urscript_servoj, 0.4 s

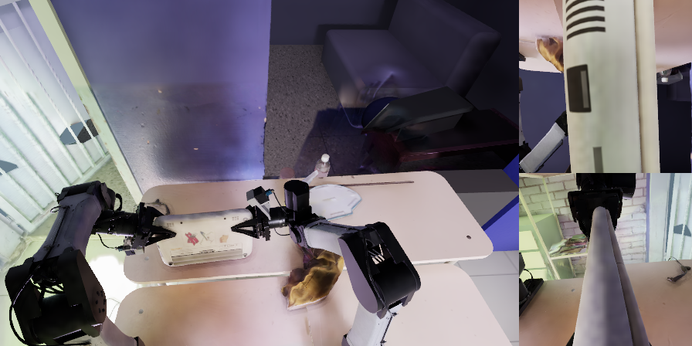R joints 20 103 53 33 -74 -9, 316 30 160, -8 99 -8, 99 7 -13, 32. L joints 17 96 80 -86 60 -79, 297 199 172, 14 -86 -49, 98 19 -5, 34. Camera -92 -4 800, 68 -5 -73, -5 -100 2
servoj([0.3548, 1.7903, 0.9205, 0.5690, -1.2864, -0.1614]) # right
rq_move(168) # right
servoj([0.2888, 1.6841, 1.3937, -1.5086, 1.0396, -1.3705]) # left
rq_move(165) # left

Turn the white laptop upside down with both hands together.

servoj([0.3697, 1.8041, 0.9000, 0.6117, -1.0909, 0.1637]) # right
rq_move(186) # right
servoj([0.3122, 1.8457, 1.3786, -1.4767, 1.2036, -1.5671]) # left
rq_move(184) # left
